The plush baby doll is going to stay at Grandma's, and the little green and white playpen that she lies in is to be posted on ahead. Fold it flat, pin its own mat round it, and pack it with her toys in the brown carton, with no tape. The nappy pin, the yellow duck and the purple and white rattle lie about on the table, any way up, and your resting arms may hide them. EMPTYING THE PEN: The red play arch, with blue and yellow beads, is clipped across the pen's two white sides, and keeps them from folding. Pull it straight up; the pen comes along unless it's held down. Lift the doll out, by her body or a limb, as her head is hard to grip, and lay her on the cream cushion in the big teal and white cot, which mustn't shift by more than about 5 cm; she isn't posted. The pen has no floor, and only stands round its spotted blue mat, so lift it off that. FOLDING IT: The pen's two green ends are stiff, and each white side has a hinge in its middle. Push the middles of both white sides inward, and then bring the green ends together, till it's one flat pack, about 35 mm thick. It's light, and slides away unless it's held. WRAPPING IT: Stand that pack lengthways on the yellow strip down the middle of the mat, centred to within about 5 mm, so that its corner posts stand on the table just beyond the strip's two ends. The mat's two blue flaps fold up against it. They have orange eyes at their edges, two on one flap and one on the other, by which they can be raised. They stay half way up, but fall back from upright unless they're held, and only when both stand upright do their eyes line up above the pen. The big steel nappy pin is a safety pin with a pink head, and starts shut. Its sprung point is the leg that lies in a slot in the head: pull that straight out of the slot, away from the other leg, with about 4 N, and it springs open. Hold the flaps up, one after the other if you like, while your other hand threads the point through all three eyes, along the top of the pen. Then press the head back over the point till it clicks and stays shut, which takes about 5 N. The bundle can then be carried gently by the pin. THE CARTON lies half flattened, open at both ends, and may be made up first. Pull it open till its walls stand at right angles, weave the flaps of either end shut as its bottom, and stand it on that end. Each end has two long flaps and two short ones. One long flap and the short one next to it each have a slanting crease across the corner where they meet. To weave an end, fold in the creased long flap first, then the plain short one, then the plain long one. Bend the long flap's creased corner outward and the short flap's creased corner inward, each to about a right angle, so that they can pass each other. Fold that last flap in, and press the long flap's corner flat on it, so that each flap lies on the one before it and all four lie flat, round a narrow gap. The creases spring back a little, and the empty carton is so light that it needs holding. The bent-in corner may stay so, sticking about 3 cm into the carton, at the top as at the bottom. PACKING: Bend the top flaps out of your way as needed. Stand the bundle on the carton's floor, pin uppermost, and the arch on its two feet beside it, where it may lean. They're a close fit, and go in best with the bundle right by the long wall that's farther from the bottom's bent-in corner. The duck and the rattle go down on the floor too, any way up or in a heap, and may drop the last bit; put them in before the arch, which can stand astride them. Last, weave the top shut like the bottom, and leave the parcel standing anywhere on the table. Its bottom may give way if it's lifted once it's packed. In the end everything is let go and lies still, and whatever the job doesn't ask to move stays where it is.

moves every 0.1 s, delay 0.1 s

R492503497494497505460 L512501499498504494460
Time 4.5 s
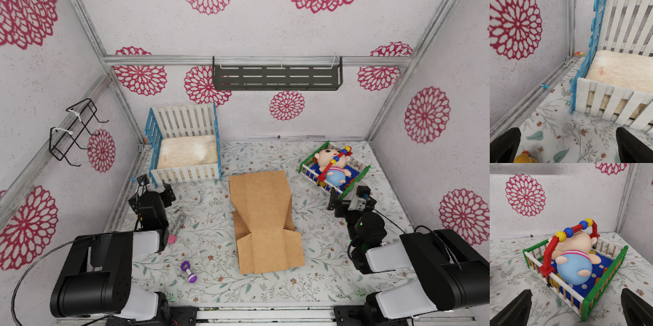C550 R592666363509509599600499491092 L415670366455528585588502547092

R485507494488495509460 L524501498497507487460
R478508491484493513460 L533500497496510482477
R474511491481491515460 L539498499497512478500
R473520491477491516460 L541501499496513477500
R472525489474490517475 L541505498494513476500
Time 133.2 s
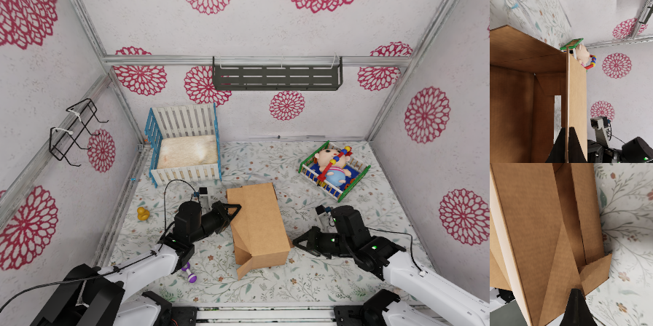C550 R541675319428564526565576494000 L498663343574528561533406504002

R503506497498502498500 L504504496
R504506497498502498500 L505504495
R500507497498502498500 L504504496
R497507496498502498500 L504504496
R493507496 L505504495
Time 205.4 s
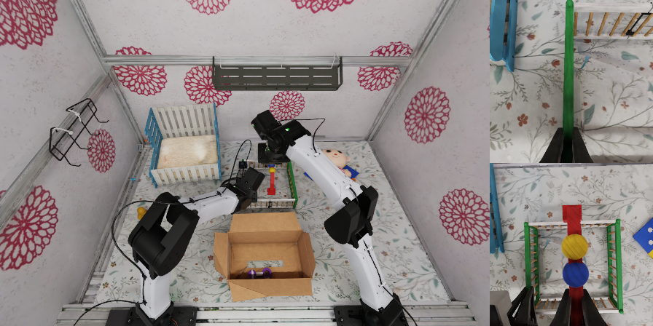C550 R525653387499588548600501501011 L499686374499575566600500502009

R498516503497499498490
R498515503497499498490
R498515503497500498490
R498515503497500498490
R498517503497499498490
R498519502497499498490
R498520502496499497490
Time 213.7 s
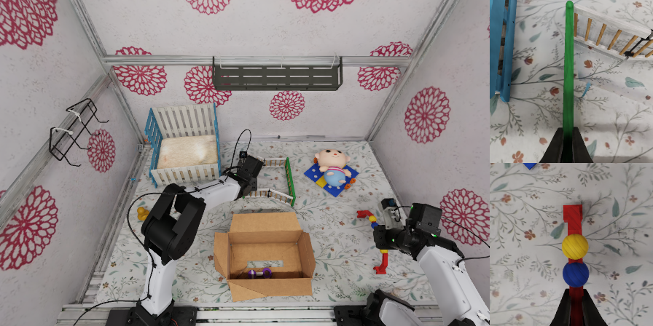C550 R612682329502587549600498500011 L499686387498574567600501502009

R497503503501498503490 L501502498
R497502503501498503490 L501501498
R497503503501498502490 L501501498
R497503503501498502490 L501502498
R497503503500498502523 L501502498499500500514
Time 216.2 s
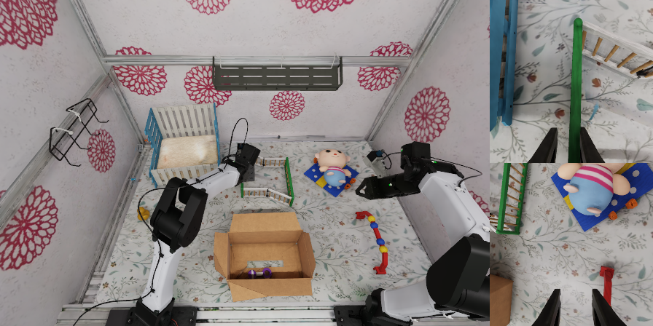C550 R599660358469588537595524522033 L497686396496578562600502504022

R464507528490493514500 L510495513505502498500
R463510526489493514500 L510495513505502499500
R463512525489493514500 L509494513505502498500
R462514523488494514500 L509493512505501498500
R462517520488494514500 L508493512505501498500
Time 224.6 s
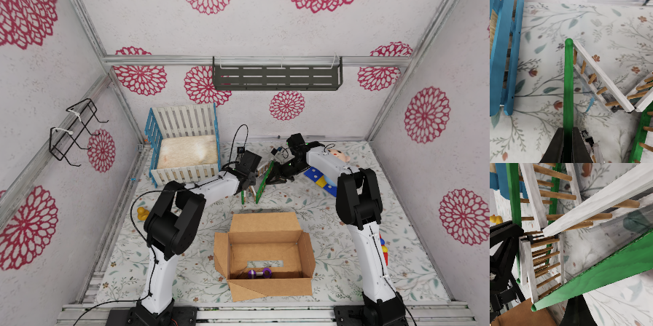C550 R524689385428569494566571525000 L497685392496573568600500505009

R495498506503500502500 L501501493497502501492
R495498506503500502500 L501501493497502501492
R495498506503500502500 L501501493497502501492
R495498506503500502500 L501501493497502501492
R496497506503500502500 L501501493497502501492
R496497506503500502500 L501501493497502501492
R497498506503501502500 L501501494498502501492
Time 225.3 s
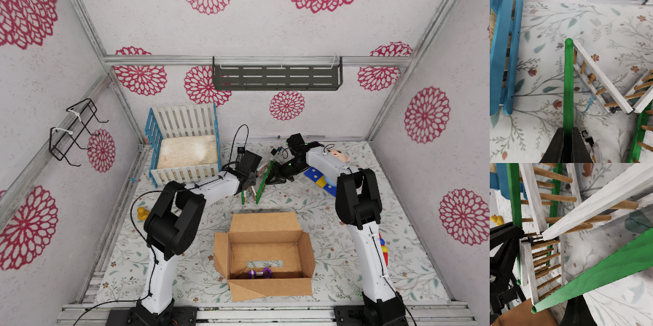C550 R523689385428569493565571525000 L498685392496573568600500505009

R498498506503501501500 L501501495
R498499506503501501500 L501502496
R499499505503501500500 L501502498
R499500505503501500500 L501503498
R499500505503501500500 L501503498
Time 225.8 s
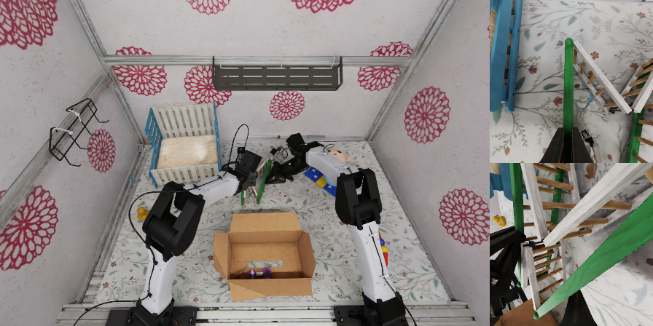C550 R523688385427568493565572525000 L498684391497574567600501504009

R499500505503501500500 L501503498
R499500505 L501503498
R500500505 L501503498
R500500504 L501503498
R500500504 L501503499
R501500503 L501503499
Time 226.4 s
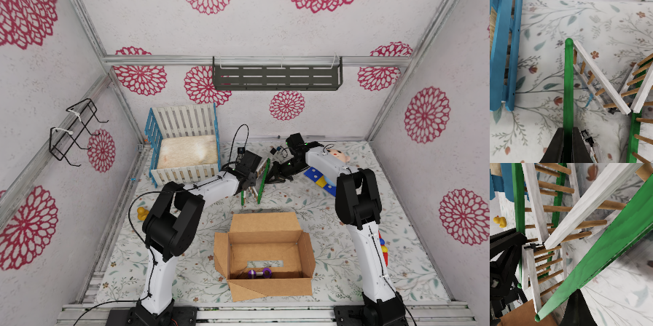C550 R522688386427568494564572525000 L498684390497574567600501504009

R501500503 L501502499
R501500503 L501502499
R501500503 L501502499
R496500504 L501502500
R491500505 L501502500
R487500506 L501502504499507500492
R484500507 L503502509499513500492
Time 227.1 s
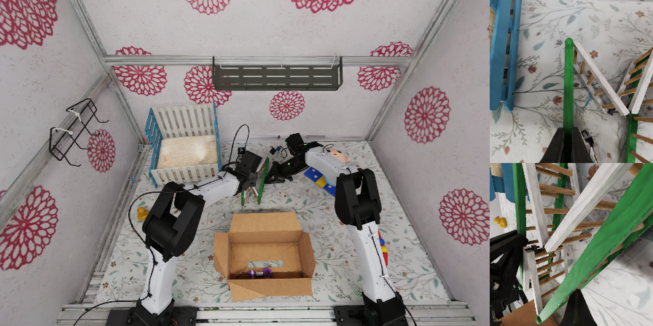C550 R522688386426568494564572525000 L498684390497574567600501504009

R484499508 L503502513499518500492
R486499510 L502501517500520500492
R488498511503507499500 L502501514500515499492
R489499511503513499500 L503502510500510499492
R490499511503518498500 L504502507500505499492
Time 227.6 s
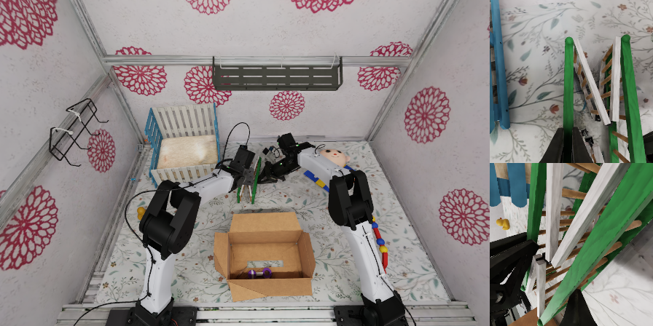C550 R514689386426567494564573524000 L498684393508575565599502485009

R491492513504521498500 L502502507
R494478517507517499500 L499502507
R498472517508512500500 L499502508
R502473517508508500500 L498501508
R507476516508506500500 L498502508
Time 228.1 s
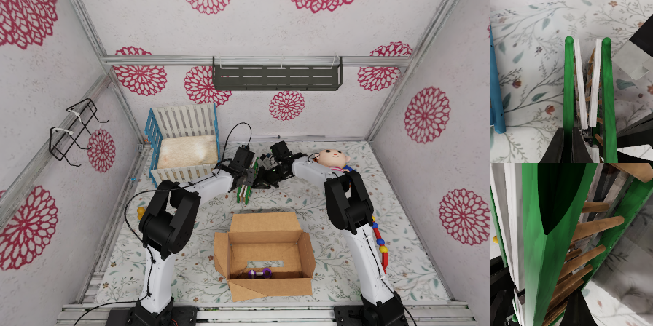C550 R508694385427568501568573512000 L500684393512576564598502480009

R516478512507506499500 L498502508
R522479511507505499500 L498501508
R526480510507505499500 L498502508
R524481509506504498500 L497501508
R522483506505503498500 L497501508
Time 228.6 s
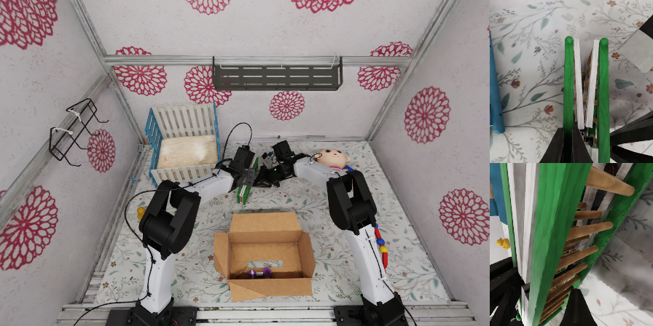C550 R510693386426567505567573512000 L500684393512576564598502480009

R519485503505502498500 L497501509
R520486501504502498500 L497501508
R521485501504502498500 L497501509
R522483503504502498500 L497502508
R520483503505502498500 L497501509501498499492
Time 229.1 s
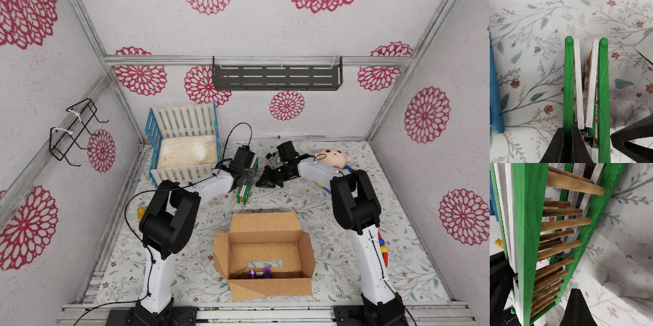C550 R514694386426567506568573512000 L500684392512576564598502480009

R516483502504501498500 L497501509501498499492
R514484501504501498500 L497501509501498499492
R512484501504501499500 L497501509501497499492
R512484501503501499500 L497501509501497499492
R512484501503502499500 L496501509501497499492
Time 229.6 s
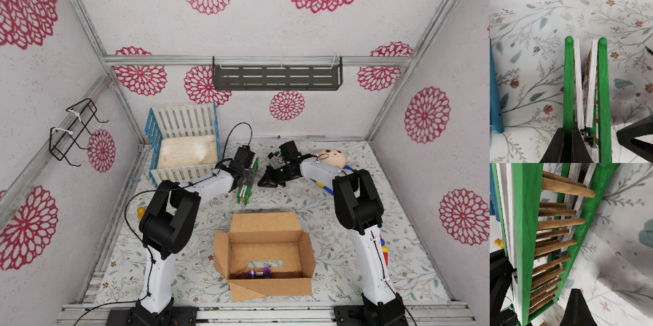C550 R516694386426567507568573513000 L500684392512576564598501479009

R511483502503502499500 L496501509502497499492
R511483502503502499500 L496501509502497499492
R511483502503502499500 L496502509502497499492
R511483502503502499500 L496502509502497499492
R511483502503502499500 L496502509502497499492
R511483502503502499500 L496501509502497499492
R511483502503502499500 L496502509502497499492
R510484503503502499500 L496501509502497499492
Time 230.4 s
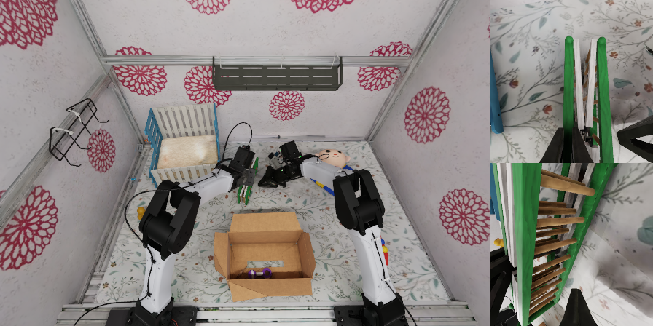C550 R517693386426567507568573513000 L500684392513576564598501479009

R508490502 L496501509502497499492
R505499499 L496501509502497499492
R502507497498500497500 L496501509502497499492
R501509497498500497500 L496501509502497499492
R501509498498500498500 L497501508502497499492
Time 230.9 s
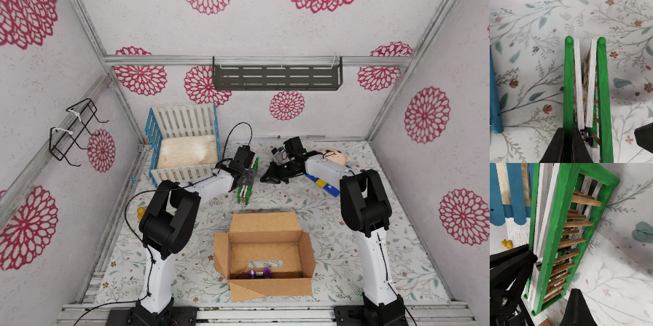C550 R518687387426566511567573515000 L500684392513576564598501479009

R501508499 L498501507
R500508498 L498501505
R500507499 L498500504
R500508499 L498500504
R500507499 L498501504
R500507499 L497500504
R500507499 L497500504
R514500497502499496524 L497500504501498499514
R527494496504497494524 L498500504501498499509
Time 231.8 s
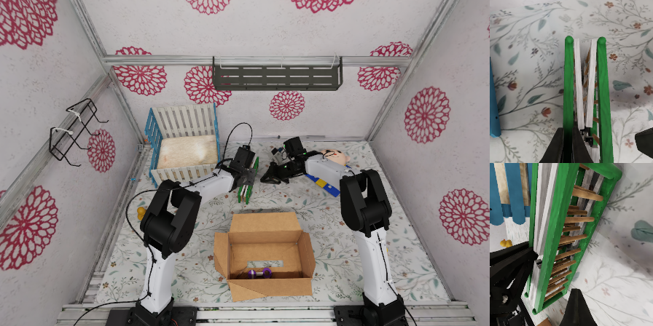C550 R519688387426567510568572515003 L501685393513576564598501479009

R539487494507497493517 L498500504501498499507
R532485497507497494500 L498500504
R532485495507497494500 L498499504
R531486494507495493500 L498498504
R536488490507495492500 L498498504
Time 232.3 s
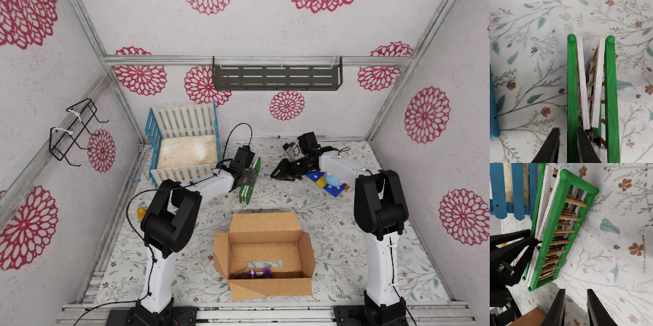C550 R530682388429569515571568521023 L501685393513576564598501479018

R528492491505496493500 L498498504
R532490492506496493500 L498498504
R532489492506495493500 L498498504
R538488490507494492500 L498498504
R530491491505496493500 L498497504
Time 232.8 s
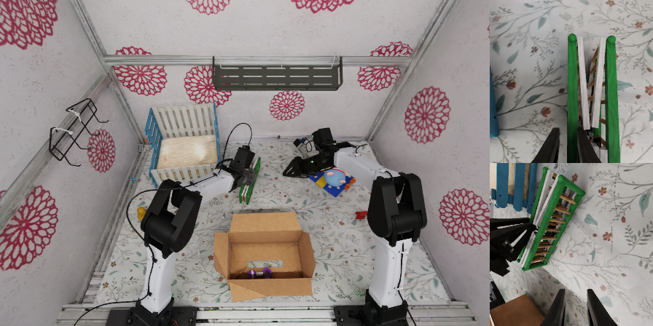C550 R542675386433572519574560531023 L501685393513576564598500480018

R531491491505496493500 L498494503
R532491490505495493500 L498491502
R537490489506494492500 L498488502
R529493491504495494500 L498488502
R531497491505495493500 L498483502
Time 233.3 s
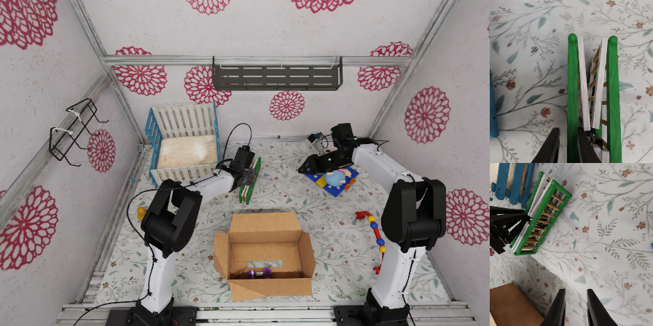C550 R557667385438575525576550541023 L501686393513576564598500480018

R533502490506495493500 L498478502
R537504489506494492500 L499475502
R542506490508494492500 L498471503
R544508492509494492500 L497468502
R542512491509493492500 L496466502
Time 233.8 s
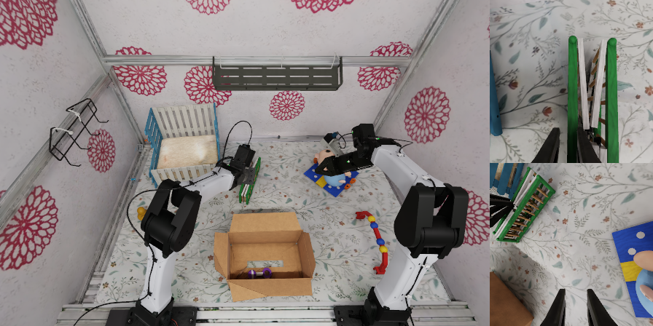C550 R572666382443576530578540548023 L500684393512577563598501480018

R540516493509493491500 L495463502503500499500
R540518495510493491500 L494459502504500499500
R540519496511493491500 L495455502504500498500
R528514498509494494500 L497457502505501498500
R528513499509494494500 L496455501506501498500
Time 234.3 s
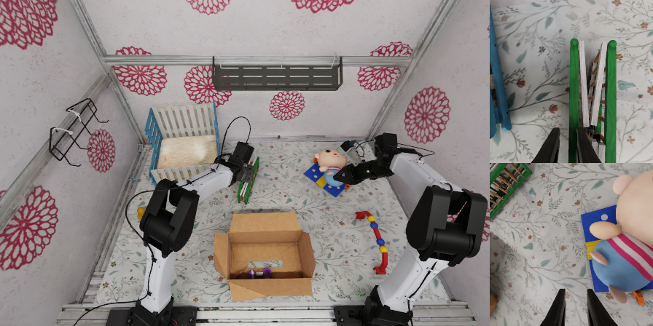C550 R590671379448578535579527556023 L498682394510579561598501481018

R530513499510493493500 L496454500506501498500
R536517497510493493500 L495453500505502498500
R528514497508495495500 L497456501505502498500
R528515498508494495500 L496455500505502498500
R524515498508493496500 L496457499505502498500
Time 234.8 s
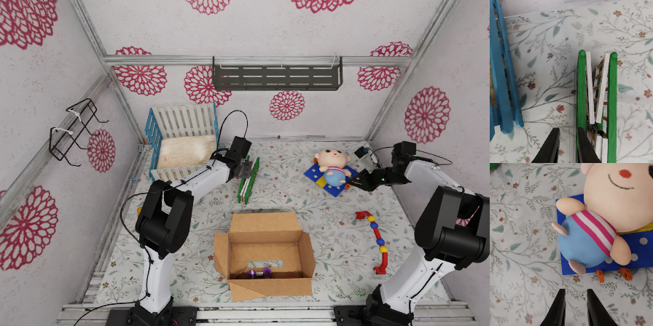C550 R604676378453578542578514561023 L496676394510578561598501483018

R524516498507493496500 L497457498505503498500
R522518497505495498500 L497457499505503498500
R516518497503495499500 L498459499506503497500
R504523500501495501500 L498459499506503497500
R496525503499496503500 L498460498505502498500
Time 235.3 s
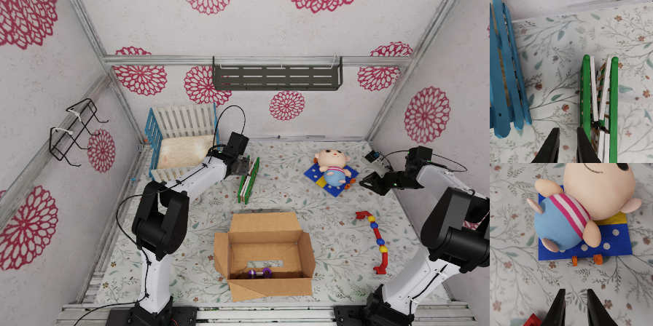C550 R614676378458576549576500565023 L494672394510578561598501483018

R492528504498497504500 L498461498505502498500
R492527504497498505500 L499461498505502498500
R491526504497498505500 L498462498505503498500
R491524504497498504500 L498461498505503498500
R490525504497498504500 L498460498506503497500
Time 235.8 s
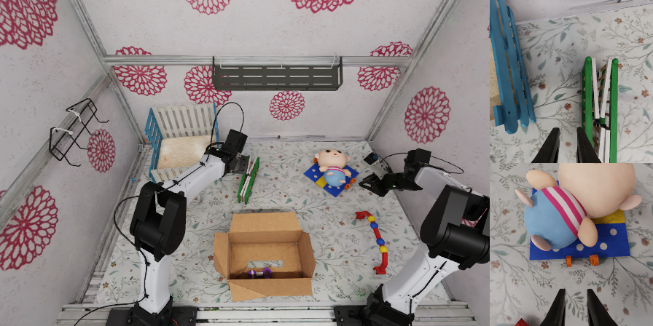C550 R616680379458576550575498566023 L493670394509579561598501483018

R489523502497498505500 L499461498506502497500
R489522501496498505500 L501463498506502497500
R490520499496499505500 L502466498506502498500
R490518499496499505500 L502468498506502498500
R490518498496499505500 L502468499506502498500
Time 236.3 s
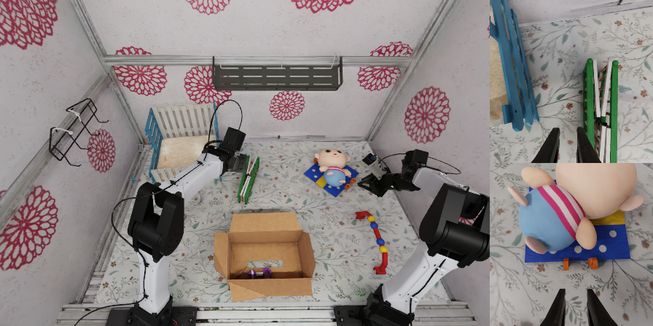C550 R615682381458576551574496567023 L492668394510579561598501483018

R490517498495499505500 L502468499506502498500
R490517498495499505500 L502468499506502498500
R490516498495499505500 L502468499506502498500
R490516498495499505500 L502468499506502498500
R490516498495499505500 L502470499506502498500
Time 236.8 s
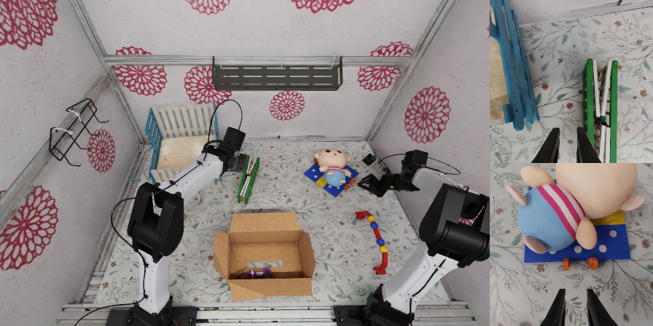C550 R615682381458575551574496567023 L492667394510578561598501482018

R490516498495499505500 L502478499504502498500
R490516498495499505500 L502491499
R491515498496499505500 L502502499
R494510498497499504500 L501505499
R497504498498500503500 L501505499
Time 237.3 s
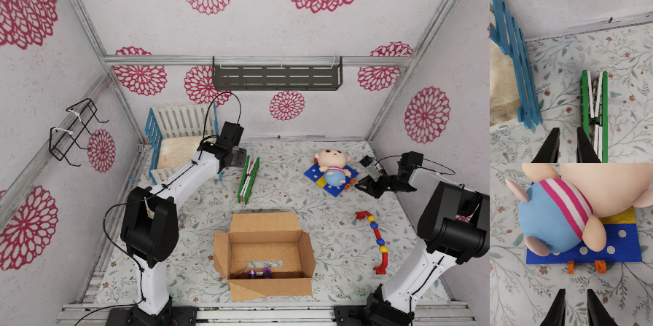C550 R614686380456576548573499568023 L492659394512575565598500481018

R498501499 L501505500
R498501499 L501505500
R499501499 L501505500
R499501499 L501504500
R499501499 L501505500
L501505500
L501504500
L501505500
L501505500
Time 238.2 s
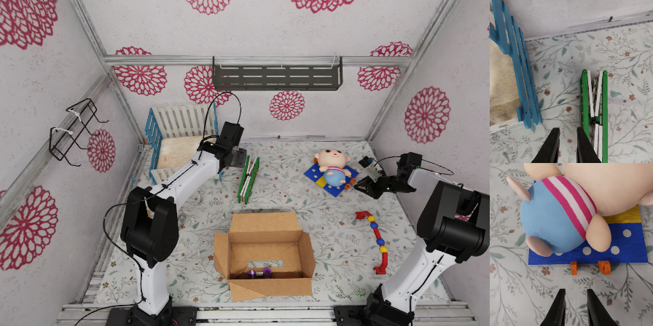C550 R613686380455576547573502568023 L492659394512575565598500481018

L501505500
R501498501 L501504500
R501498501 L501505500
R498503505 L501504500
R495508508 L501504500
R496508508 L501504500
R495509510 L501504500
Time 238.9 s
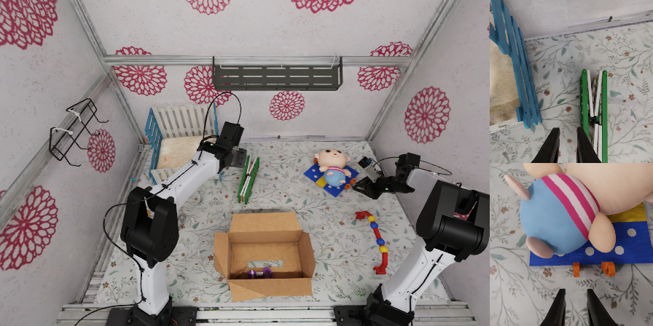C550 R612688380454576546573504568023 L492659394512575565598500481018

R496508510 L501504500
R497508510502500498500 L501504500
R498506508 L500504500
R499506507 L500504500
R499505507 L500504500
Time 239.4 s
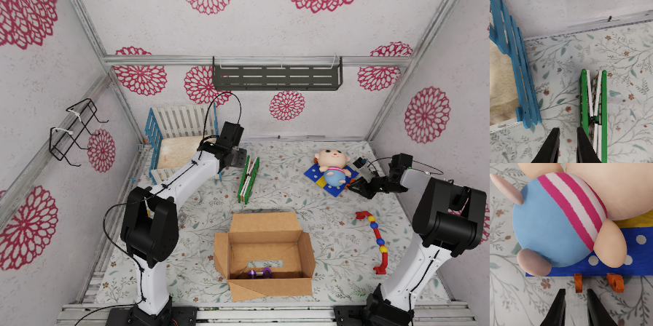C550 R609691382453575546573504568023 L493659394513575565598500481018

R498507507 L500504500
R498508507 L500504500
R499508506 L500504501
R501506505 L500504501
R502504503 L500504501
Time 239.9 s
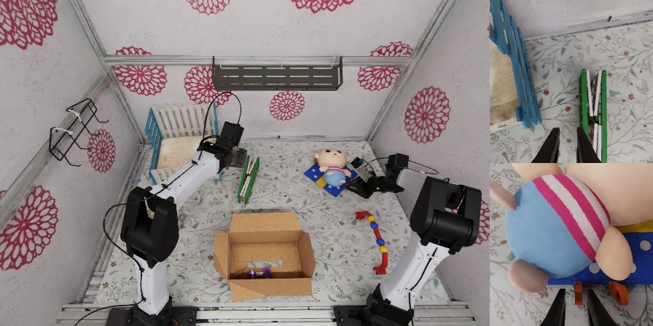C550 R608693384452575546573504569023 L493659394513575565598500481018

R502503503 L500504501
R502502502 L500504500
R502502502 L500504500
R502503502 L500504501
R502502502 L500504500
R502502502 L500503500
R502502502 L500504501
R502503502 L500504500
R503502502 L500504500
R503503501 L500503501
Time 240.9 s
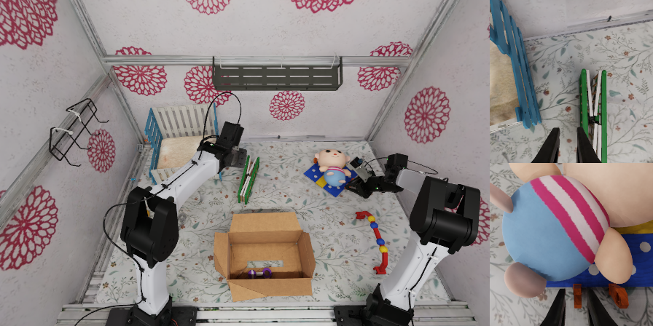C550 R608693385452575546573504568023 L493659394513575565598500481018

R503503501 L500504501
R503503501 L500504500
R503503500 L500504500
R503503500 L500504500
R503503500 L500504500
R503503500 L500504500
R503503500 L500504500
R502503500 L500504500
R501502500 L500504500
R500502499 L500504500
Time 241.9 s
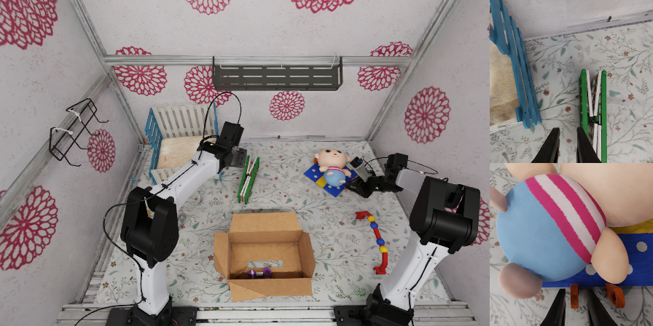C550 R608693385454575547573502568023 L493659394513575565598500481018

R500502499 L500504500
R499502499 L500503500
R499502498 L500503500
R499502498
R499502498500499500477
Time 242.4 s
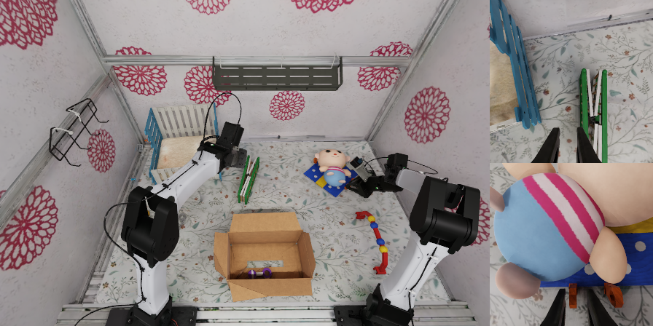C550 R609693385454576547573502568023 L493660394513575565598500481018

R499502498500499500477
R499502499500500500491
R499502499500500500494
R494501497500494500494
R489501495500488500494
R484500493500482500494
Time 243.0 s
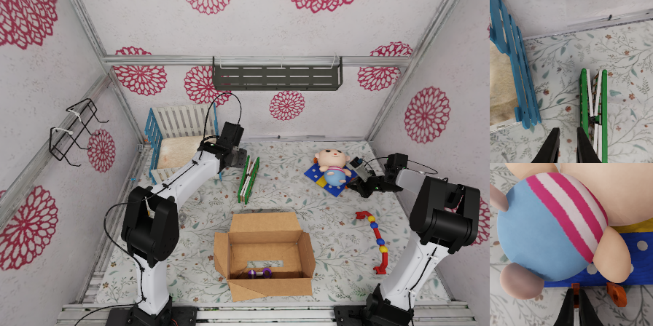C550 R609693385454576547573501569007 L493660394513575565598500481018

R479500491499477501494
R474500489499474501494
R470500487499473502494
R467500485499472502494
R466500485499472503494
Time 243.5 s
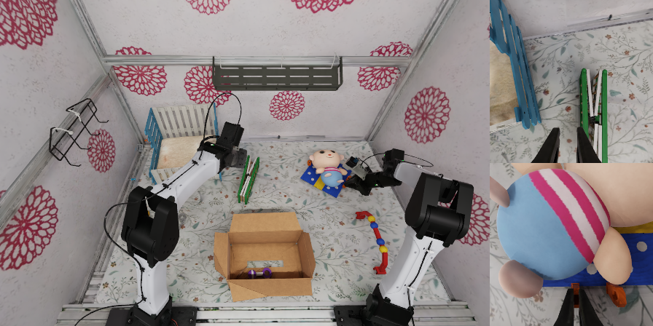C550 R606693386449577539560499580007 L493660394513575564598500481018

R465500485499472504494
R465500485498473504494
R465500484498473504494
R464500484497473505494
R464500484497473505494
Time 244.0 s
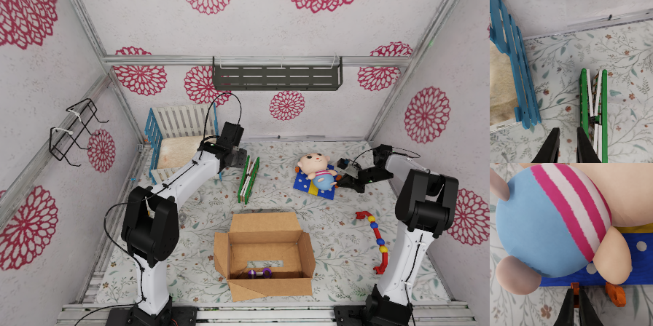C550 R597694386440577522532498595007 L493660394513575564598500481018

R464499484496474505494
R463499483495474504494
R463499482495475504494
R464498482495476504494
R468498481494479504494
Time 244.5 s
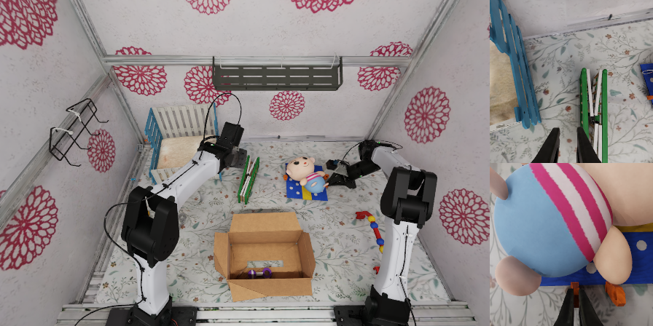C550 R587694387437577505504497600007 L493660394513575564598500481018

R473498482494482504494
R481498482494487504494
R483497483494489504494
R484497484494490504494
R483497485494490504494
